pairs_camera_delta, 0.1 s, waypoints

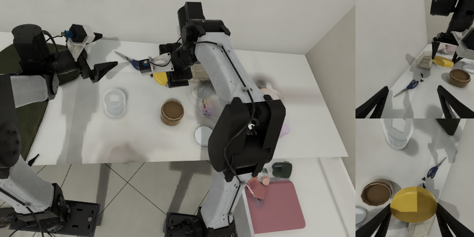R -37 -145 678, -45 15 88, -23 -97 4, 81. L -208 -197 623, 78 -40 47, 50 86 -9, 93. Camera 699, 18 -44 -88

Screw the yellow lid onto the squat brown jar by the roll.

R: position x=+26 y=+62 z=+1 rotation rx=-7.9 ry=+7.0 rz=-21.5 grip=-40 | L: position x=-2 y=+1 z=+2 rotation rx=+8.6 ry=-4.6 rz=+2.3 grip=+1
